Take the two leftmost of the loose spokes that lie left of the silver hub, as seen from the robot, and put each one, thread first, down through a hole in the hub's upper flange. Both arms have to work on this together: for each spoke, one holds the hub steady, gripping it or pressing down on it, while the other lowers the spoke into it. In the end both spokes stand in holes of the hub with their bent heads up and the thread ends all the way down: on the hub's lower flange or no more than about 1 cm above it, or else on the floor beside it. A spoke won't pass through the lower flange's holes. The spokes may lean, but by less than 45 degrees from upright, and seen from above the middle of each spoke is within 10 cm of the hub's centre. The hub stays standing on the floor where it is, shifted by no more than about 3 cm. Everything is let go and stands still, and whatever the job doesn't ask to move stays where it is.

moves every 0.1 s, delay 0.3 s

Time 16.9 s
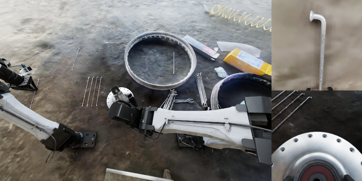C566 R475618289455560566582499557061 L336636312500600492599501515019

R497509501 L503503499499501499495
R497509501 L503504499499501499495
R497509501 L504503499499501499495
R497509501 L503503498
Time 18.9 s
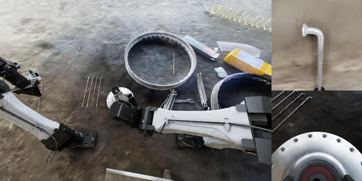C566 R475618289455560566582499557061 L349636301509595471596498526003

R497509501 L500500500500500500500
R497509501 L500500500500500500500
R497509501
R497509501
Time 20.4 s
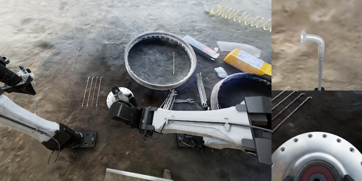C566 R475618289455560566582499557061 L355621299510597476595498532002

R497509501 L507483497
R497509501 L507483497
R497509501 L507483497
R497509501 L506484498
R497509501 L503485499
R497509501 L500487500501501503498
R497509501 L499490500
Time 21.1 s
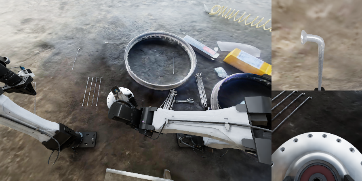C566 R475618289455560566582499557061 L356621298512596474595497531002

R497509501 L498492500
R497509501 L498492501
R497509501 L498492501
R497509501 L498492501
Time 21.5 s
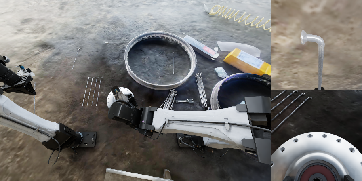C566 R475618289455560566582499557061 L357619298512596474595497531002

R497509501 L498492501
R497509501 L498492501
R497509501 L498493501
R497509501 L498495501
R497509501 L498497501
R497509501
R497509501
R497509501
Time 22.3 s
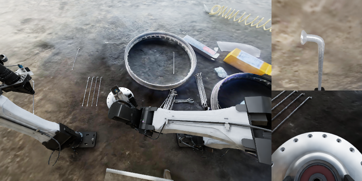C566 R475618289455560566582499557061 L357617298510596476595498531002

R497509501
R497509501 L505499511505502501498
R497509501 L511497523509504502498
R496509501 L523492542518508503498
R497509501 L533490555525511503498
R497509501 L545487564530514501498
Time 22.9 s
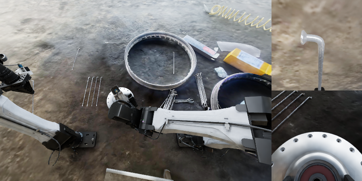C566 R475618289455560566582499557061 L357617299509597476596499529002

R497509501 L550485569534516499498
R497509501 L557482568535518497498
R497509501 L561481565536519495498
R497509501 L566478558535521493498
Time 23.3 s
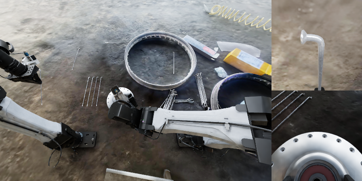C566 R475618289455560566582499557061 L369611313503600496599498515002

R497509501 L570475553535522491498
R497509501 L575473545534524490498
R497509501 L579472538534525489498
R497509501 L582471528533527487498
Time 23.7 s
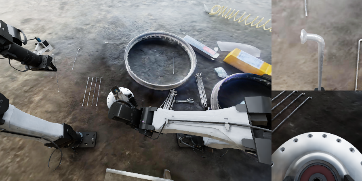C566 R475618289455560566582499557061 L390604329509596525599493493002

R497509501 L583470521532528486498
R497509501 L583469510531529485498
R497509501 L584469502530530485498
R497509501 L583471490529531484498
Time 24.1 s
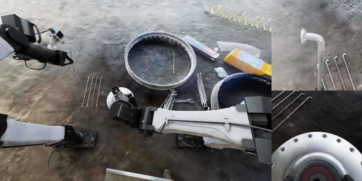C566 R475618289455560566582499557061 L415597335527585546593489466002

R497509501 L582471482528532483498
R497509501 L578474471527533482498
R497509501 L575475463526534482498
R497509501 L566473458526534482498
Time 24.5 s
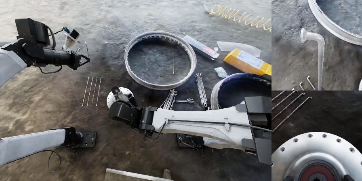C566 R475618289455560566582499557061 L441590330552568552577488438002

R497509501 L560469456527533481498
R497509501 L545473463524528483498
R497509501 L534480468519523486498
R497509501 L520485483514515490498
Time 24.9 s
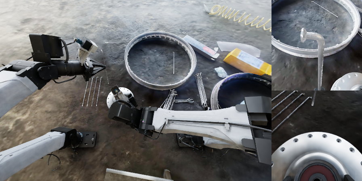C566 R475618289455560566582499557061 L463586316577549542552492415002

R497509501 L512490493510510493498
R497509501 L505498501505505497498
R497509501 L501507504501502499498
R497509501 L501508504
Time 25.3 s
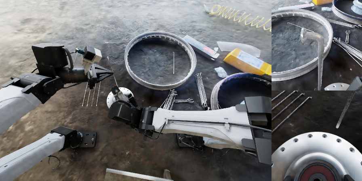C566 R475618289455560566582499557061 L473582306588535531534499406002

R497509501 L501507503
R497509501 L501506503
R497509501 L501506503
R497509501 L501505503
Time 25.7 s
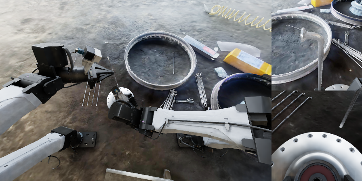C566 R475618289455560566582499557061 L473582306589534531533499406002

R497509501 L501505503
R497509501 L501505503
R497509501 L501505503
R497509501 L501505503
R497509501 L501504503
R497509501 L501501502
R497509501 L502498501
R497509501 L501497501
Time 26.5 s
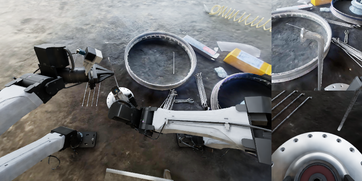C566 R475618289455560566582499557061 L473583306589535530532498405002

R497509501 L501498501
R497509501
R497509501
R497509501
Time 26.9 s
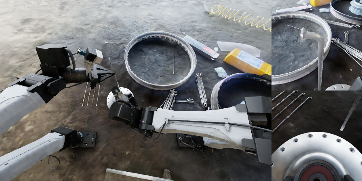C566 R475618289455560566582499557061 L473583306589534530531500405002

R497509501
R497509501 L501501498
R497509501 L502506493500499500498
R497509501 L502508492
R497509501 L501505494
R497509501 L501498498
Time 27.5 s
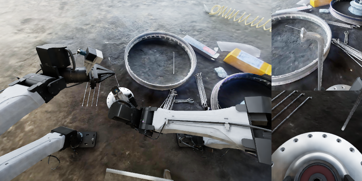C566 R475618289455560566582499557061 L473584306590533529531500405002

R497509501 L500495501
R497509501 L499496500
R497509501 L499497500
R497509501 L499497500
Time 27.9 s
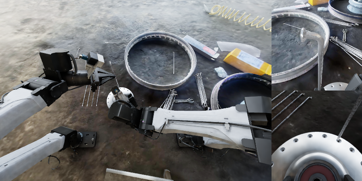C566 R475618289455560566582499557061 L474586305590533529530500405002

R497509501 L500498500
R497509501 L500498500
R497509501 L499498500
R497509501 L499498500
R497509501 L499498500
R497509501 L500498500
R497509501 L500498500
R497509501
R497509501
R497509501
R497509501
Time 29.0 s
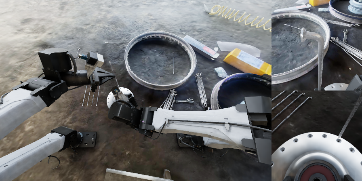C566 R475618289455560566582499557061 L474586305590533529531500405002

R497509501 L500502499
R497509501 L500505498
R497509501 L501507497
R497509501 L501506497
